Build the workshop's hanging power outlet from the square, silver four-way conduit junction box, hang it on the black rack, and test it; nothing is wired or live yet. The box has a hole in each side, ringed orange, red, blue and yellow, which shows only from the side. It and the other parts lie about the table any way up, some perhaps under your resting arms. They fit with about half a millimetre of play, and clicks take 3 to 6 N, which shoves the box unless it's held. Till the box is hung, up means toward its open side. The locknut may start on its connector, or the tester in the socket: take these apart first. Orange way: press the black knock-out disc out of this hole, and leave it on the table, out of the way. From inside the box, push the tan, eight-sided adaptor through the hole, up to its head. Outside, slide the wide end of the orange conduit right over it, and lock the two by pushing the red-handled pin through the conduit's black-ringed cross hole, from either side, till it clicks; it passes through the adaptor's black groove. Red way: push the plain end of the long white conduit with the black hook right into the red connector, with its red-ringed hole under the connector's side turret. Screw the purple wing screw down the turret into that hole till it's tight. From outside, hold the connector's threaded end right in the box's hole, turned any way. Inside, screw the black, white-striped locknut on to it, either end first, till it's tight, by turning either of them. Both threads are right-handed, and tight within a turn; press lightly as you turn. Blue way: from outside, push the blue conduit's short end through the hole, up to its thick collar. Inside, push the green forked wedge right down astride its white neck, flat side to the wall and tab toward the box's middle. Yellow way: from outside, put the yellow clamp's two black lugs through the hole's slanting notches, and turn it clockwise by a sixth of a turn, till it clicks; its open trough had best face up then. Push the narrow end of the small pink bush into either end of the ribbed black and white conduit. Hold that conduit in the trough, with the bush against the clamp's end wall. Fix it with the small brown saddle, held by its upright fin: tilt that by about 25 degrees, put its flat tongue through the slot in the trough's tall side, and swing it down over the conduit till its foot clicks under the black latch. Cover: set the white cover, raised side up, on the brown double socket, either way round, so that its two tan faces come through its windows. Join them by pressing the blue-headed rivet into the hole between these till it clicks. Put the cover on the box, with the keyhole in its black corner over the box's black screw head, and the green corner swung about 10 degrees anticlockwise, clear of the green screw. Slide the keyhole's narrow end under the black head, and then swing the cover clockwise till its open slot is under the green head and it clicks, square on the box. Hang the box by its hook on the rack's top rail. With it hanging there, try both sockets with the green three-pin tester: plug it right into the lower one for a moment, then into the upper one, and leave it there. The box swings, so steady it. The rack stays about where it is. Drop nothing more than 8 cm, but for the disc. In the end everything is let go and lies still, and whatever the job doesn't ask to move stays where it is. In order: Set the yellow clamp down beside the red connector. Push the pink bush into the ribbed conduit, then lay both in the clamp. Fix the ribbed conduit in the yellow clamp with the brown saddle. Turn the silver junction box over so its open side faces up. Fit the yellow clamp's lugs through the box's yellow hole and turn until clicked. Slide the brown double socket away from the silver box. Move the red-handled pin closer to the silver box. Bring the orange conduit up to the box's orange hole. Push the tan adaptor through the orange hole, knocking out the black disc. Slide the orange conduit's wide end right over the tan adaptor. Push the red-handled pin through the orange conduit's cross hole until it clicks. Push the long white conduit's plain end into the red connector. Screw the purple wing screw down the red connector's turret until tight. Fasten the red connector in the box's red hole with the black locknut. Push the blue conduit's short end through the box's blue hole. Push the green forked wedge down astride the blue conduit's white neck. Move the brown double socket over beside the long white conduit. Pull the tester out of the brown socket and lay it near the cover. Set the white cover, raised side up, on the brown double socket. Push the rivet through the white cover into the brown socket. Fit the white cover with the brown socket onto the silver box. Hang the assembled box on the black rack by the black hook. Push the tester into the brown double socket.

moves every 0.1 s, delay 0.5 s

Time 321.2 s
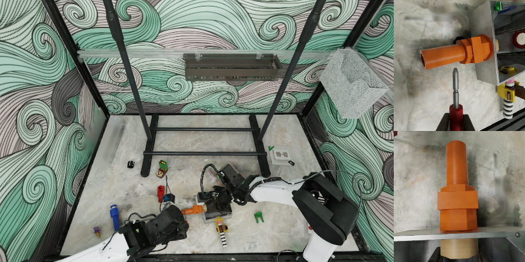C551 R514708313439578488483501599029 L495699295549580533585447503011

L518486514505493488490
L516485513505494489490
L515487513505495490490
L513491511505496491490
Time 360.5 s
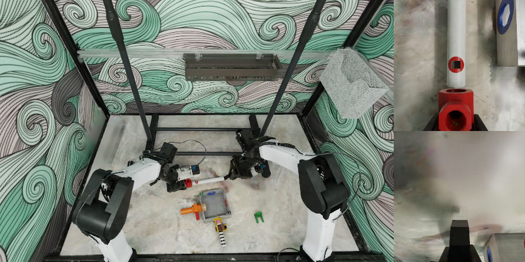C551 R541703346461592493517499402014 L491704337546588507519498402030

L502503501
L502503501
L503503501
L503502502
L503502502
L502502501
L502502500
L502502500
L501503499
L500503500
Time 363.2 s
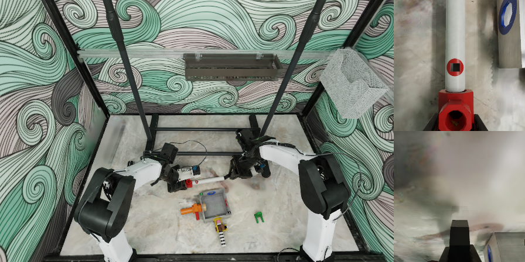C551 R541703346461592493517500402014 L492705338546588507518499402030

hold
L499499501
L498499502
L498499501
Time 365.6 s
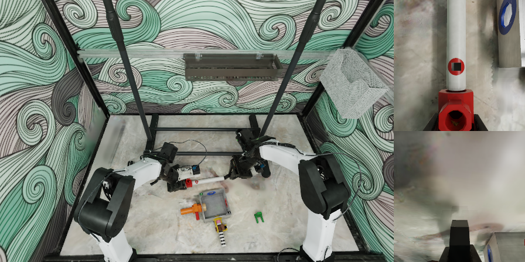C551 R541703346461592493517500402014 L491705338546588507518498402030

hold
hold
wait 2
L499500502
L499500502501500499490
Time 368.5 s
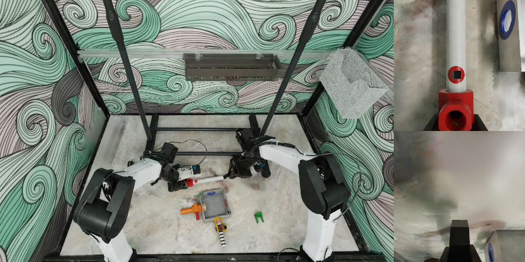C551 R540702347460591493518501402014 L492704339548587509518500402030

R503503500 L500500502499500500490
R504503500 L497501502
R504504500499501499490 L495502501499499502490
R503504499 L495502501
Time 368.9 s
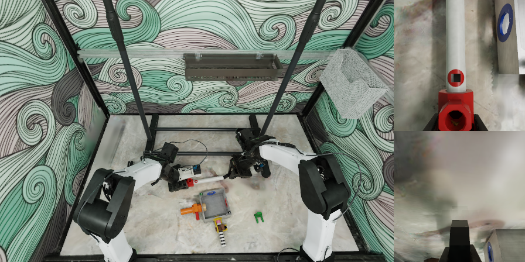C551 R540702347460591493518501402014 L493704338548587508517500401030

R503504499 L496502501
R503504499 L495502501
R504504499 L495502501
R503504499 L495502501
R503504499 L496502501
R503504499 L497502501
R503503499 L498501501
R502503499 L498501501
R502503498 L499501502
R501503499 L499500502
R501503499 L500500502
R500502500
R500502500
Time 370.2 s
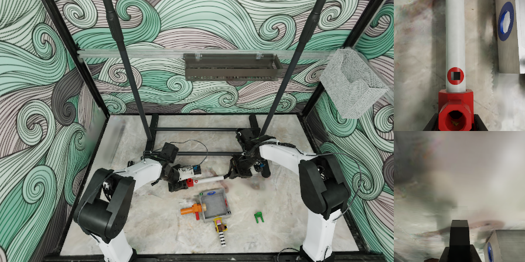C551 R540702347460591493518500402014 L493705338548587508517500402030

R500502500
R500502499
hold
hold
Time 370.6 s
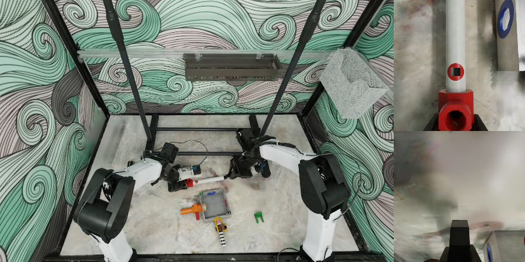C551 R541702346460591493518500402014 L492705338547588508518499402030

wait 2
L505500501
L509499501500501499490
L512499501
R501501498 L514498502
R501501497 L516497501
R501501498 L516496501
R500500498 L516496502
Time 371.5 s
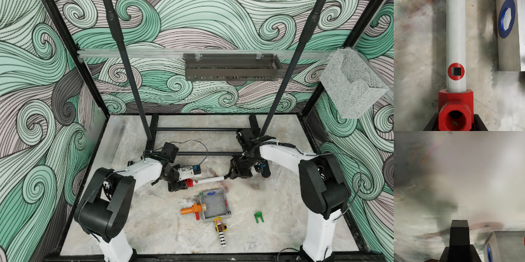C551 R541702347460591493518500402014 L492705338547588507518499402030

L516495503
L514495502
L515495502502500498490
R498500498 L516494502502501498490
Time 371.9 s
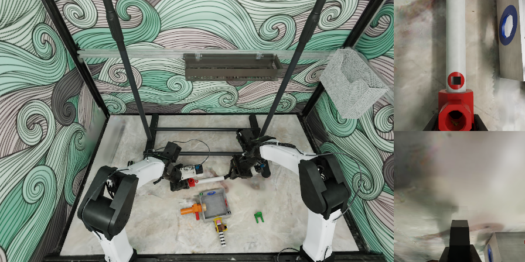C551 R541703347460592493517500402014 L495705339547588506517498401030

R498500499 L516494502502501498490
R497499499 L516494503502501497490
R496498500 L515493503503500497490
R496498500 L512494503502500498490
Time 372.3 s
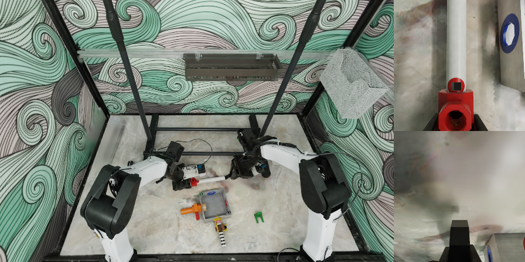C551 R542703347460592493517499401014 L496705339546589506517498402030

R496498500 L509495504
R496498500 L509495504502499498490
R496498500 L509495504502499498490
R496498500 L509495504502499498490
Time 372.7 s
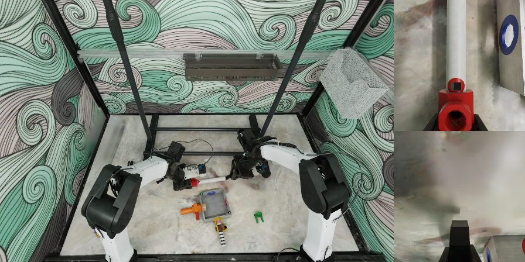C551 R543703346461592493517499401014 L497706339545589506517497402030

R496498500 L509495504502499498490
R496498500 L509494504502499498490
R496498500 L509495504502499498490
R497498500 L509495504502499498490
R496498500 L509495504502500498490
R493497500501499502490 L510495504502501496490
R489496501501497504490 L512495503502503494490
R491498500500497502490 L514492505504503493490
R493500499500497501490 L516489507505503491490
R492498503501498502490 L516492501502504492490
R493496508503500503490 L517494495500505493490
R490494508503499504490 L514497493499505494490
R488492509503499506490 L512500491498504495490
R486491506502498506490 L510500495499503496490
R484491502501497507490 L508501499501502496490
R485492499500496506490 L509498504503502496490
R486494495499496505490 L509496510505501495490
R489496494498496504490 L511493511506501494490
R491499493498496502490 L513490513507502493490
R491498496499496503490 L514491510506502493490
R491497498499497503490 L514493507505503493490
R491496500500498504490 L514494504503503494490
R491495502501498504490 L514495501502503494490
R491495502500498504490 L514495502502503494490
R493496502500498503490 L511496501502503495490
R494496502500499503490 L508498501501502496490
R496497503500499502490 L506499501501502497490
R496497503 L504500501501501497490
R496497503 L504499501501501497490
R496497503 L505499501501501497490
R496497502 L505499500501501497490
R496497502 L505499501501501497490
R496498502 L505500501501502497490
R496498501 L505500500501502497490
R497498501 L505500500501502497490
R497498501 L505500500501502497490
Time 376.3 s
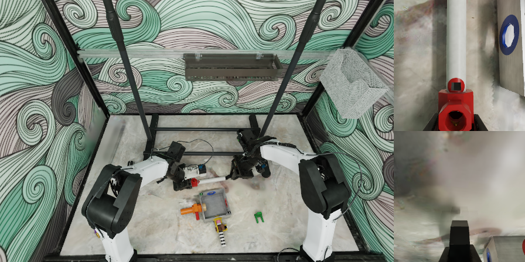C551 R543703347462592493517499401014 L497706339545589506518497402030

R497498501 L505500500501502498490
R490496499500498504490 L511496502503503495490
R484494498500497507490 L518493503504504492490
R487498497500497505490 L521489506506504490490
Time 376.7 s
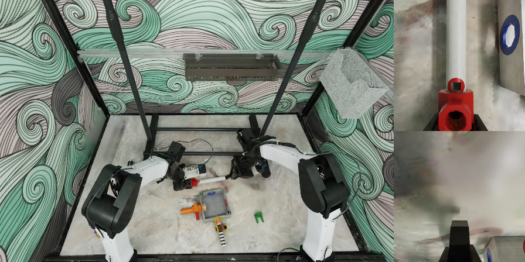C551 R543703347462592493518499402014 L497706339545589506518497402030

R490501495499498503490 L523486509507504489490
R490499502501499504490 L522489502504505490490
R489496508503501505490 L521492495501506490490
R486493509503501507490 L518496492500505492490
R483489510504500509490 L516499490498505493490
R480489505503499510490 L513500495500504494490
R478488500501497511490 L510500500501503495490
R480491495499496510490 L511497506504502494490
R482493489497495508490 L512494513507501494490
R485496488497495506490 L515490515508502492490
R488500487496495504490 L517487518510502491490
R488499491497496505490 L518488513508503491490
R488497494498497506490 L518490509507503491490
R488496496499498506490 L518492505505504492490
R487495499500499507490 L518493502504504492490
R489496499500499506490 L515494502503503493490
R491496499500499505490 L512496502503503494490
R492497499500499504490 L510497502502502495490
R494498499500499504490 L507498501502502496490
R496499500500500503490 L505500500501501497490
R497499500 L504500499
R497499500 L504500500501501497490
R497499499 L504500500501501497490
R497499499 L504500500501501497490
R497499499 L504500500501501497490
R497499499 L504500500501501497490
R497499499 L504500499501501497490
R497499499 L504500499501501497490
R497499499 L504500500501501497490
R487496498500498506490 L514495503503503493490
R478493496500496509490 L524489505506505489490
R482497495499497507490 L526485509507505488490
R486501493498497504490 L528481512509505486490
R486498501501499506490 L527485504506506487490
R485495508503500508490 L526488496502507488490
R481491509504500510490 L523493493501506489490
R477487511504500512490 L521497491499506491490
R474486505503498513490 L518497496501505492490
R471485499501496514490 L515498501503503493490
R473488493499495513490 L516494508506502492490
R476491486496494511490 L517491515509502492490
R479495485496494509490 L519486518510502490490
R483499483495494506490 L522482521512502488490
R483498488496495507490 L523484516510503489490
R483496492497496508490 L523486512508504489490
R482495495499497509490 L523488508507504489490
R482493498500498509490 L523489504505505490490
R484494498500498508490 L518491504504504491490
R487495498500498507490 L515493504504503492490
R489496498500499506490 L513494503503503493490
R489496498500499506490 L512495503503502494490
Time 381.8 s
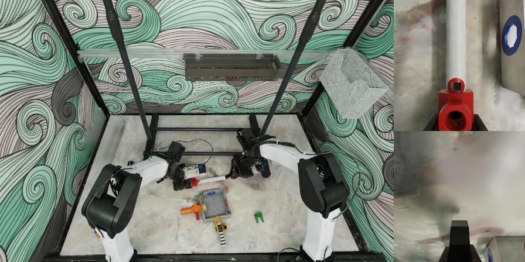C551 R542703347463592493518500402014 L497706339545589506518497402030

R491497498500499505490 L510496502503502495490
R494498499500499504490 L507498501502502496490
R496499499500500503490 L505499500501501497490
R497499499 L504500500501501497490
R497499499 L504500500501501497490
R496499499 L504500500501501497490
R496499499 L504500500501501497490
R496499499 L504500500501501497490
R497499499 L504500500501501497490
R496499499 L504500500501501497490
R496499499 L504500500501501497490
R496499499 L504500500501501497490
R484495497500498508490 L517492504504503492490
R471490494499495513490 L530485508507506487490
R469489494500495514490 L532483508508506486490
R473494493499495511490 L534479512509506485490
R478498491498496509490 L536475515511506483490
R477494499501497510490 L535479507508507484490
R475491506503499512490 L535483500504508484490
R471487508504499515490 L532487497503508486490
R467483509504499517490 L529491494501508488490
R465482503503497518490 L526491499503506489490
R462481497501495519490 L523492505505505490490
R464484491499493517490 L524488512508504489490
R466487484496492516490 L525485519511503488490
R470492482495493513490 L528480522512504487490
R474496481495493511490 L531476525514504485490
R474494485496494512490 L531478520512505485490
R474492490497495512490 L532480515511505486490
R473491493498496513490 L532482511509506486490
R472489496500496514490 L531484508507506486490
R477491497500497512490 L525487507506505489490
R481493497500497510490 L520489506505504490490
R484494497500498509490 L517491506505503492490
R484494497500498508490 L516491505505503492490
R487495498500498507490 L514493504504503493490
R489496498500499506490 L511494503503502494490
R491497498500499505490 L509496503503502495490
R494498498500500504490 L507498502502501497490
R496499499500500503490 L504499501
R496499499500500503490 L504499501501501498490
R496499499500500503490 L504499501
R496499499500500503490 L504499501
R496499499500500503490 L504499501
R496499499500500503490 L504499501
R496499499500500503490 L504499501
R496499499500500503490 L504499501
R496499499500500503490 L504499501
R496499499500500503490 L504499501
R495498498500499503490 L505498501502501497490
R493498498500499503490 L505498502502502496490
R493498498500499503490 L506498502502503495490
R492498498500499503490 L507497502502503495490
R489497497500498504490 L512495503502504494490
R487496496499498506490 L517494503503504493490
R485495496499498506490 L519493504503505492490
R486495497499498506490 L519493504503504492490
R487495497499499506490 L520494504503504493490
R488495498499499506490 L520494505503503494490
R488495498499499505490 L521494505503503494490
R488495497500498505490 L522494504503504494490
R487495497500498505490 L523493504503504494490
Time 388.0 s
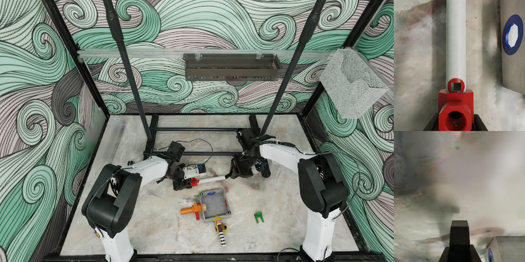C551 R542703348463593493518500402014 L497706340546589506518497402030

R486495497500497506490 L524492504504504494490
R485494497500497506490 L525491504504505493490
R484494497500497507490 L525489505504505493490
R483493497500497508490 L526488506505505492490
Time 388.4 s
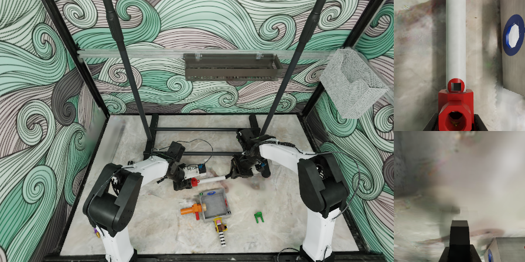C551 R543704348463593493518500402014 L497707340546589505518497402030

R483493497500497508490 L525488506505504492490
R483493498500497508490 L524488506505504492490
R483494498500498508490 L523488506505504493490
R484494498500498508490 L523489506505503493490
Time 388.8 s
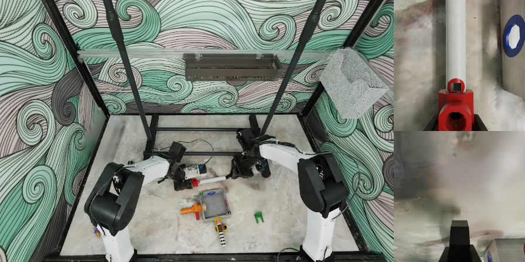C551 R543704347464593493518500402014 L498707339546589505518496402030

R484494498500498508490 L523489506505503493490
R484494498500498508490 L523489506505503493490
R484494498500498508490 L523488506505503493490
R484494498500498508490 L523488506505503493490
R484494498500498508490 L523488506505503493490
R484494498500498508490 L523489506505503493490
R483494498500498508490 L522489506505503493490
R484494498500498508490 L523489506505503493490
R487495499500499507490 L518491506505503494490
R490497499500499506490 L514492505504502495490
R490497499500499506490 L514492505504502495490
R492499500500499506490 L512494504504502496490
R494500500500499505490 L509496503504502496490
R495501500500499505490 L508496503504501497490
R497502499500500504490 L505498501504501498490
R499504499500500503490 L503500500504501498490
R500505498 L501501499503501499490
R500504498
R500503498 L501499499
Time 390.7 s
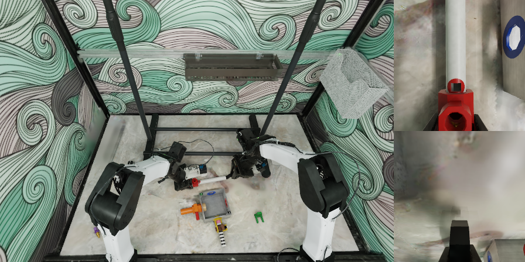C551 R543704348464593493519500402014 L498707340545589505518496402030

R500503498 L501499499
R500503497 L501499499
R500502497 L501499499
R501501497 L501499498
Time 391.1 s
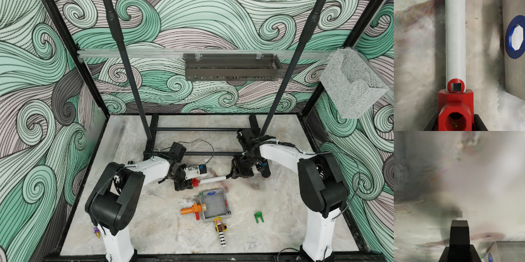C551 R543704348464593494519501402014 L498708340546589506518497402030

R504501497 L497501496
R506501497 L494502496
R506501498 L494501496
R506501498 L494501497
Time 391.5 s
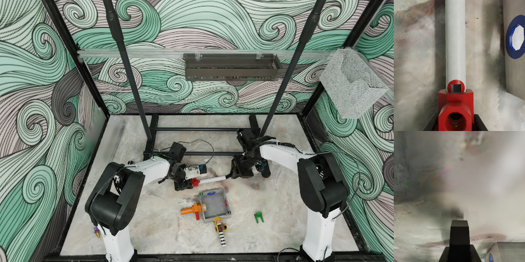C551 R543705348462592494519502402014 L499708340547588506518498402030

R506501499 L494501497
R506501500 L495501498
R506501500 L495501498
R505501500 L496502498
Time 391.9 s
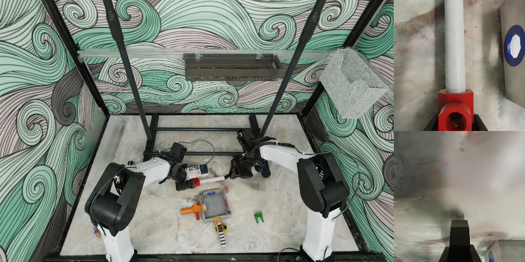C551 R542705348460591494519502402014 L500707340549587507517499401030

R505501501 L496502498
R504501501 L497502498
R504501501 L498501499
R503501502
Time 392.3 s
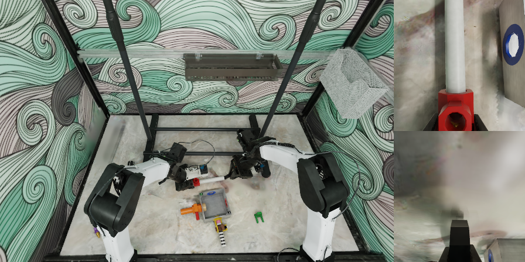C551 R542705347459591493520501402014 L500707340548587508517499401030

R502500502
R502500502
R502500502
R502500502
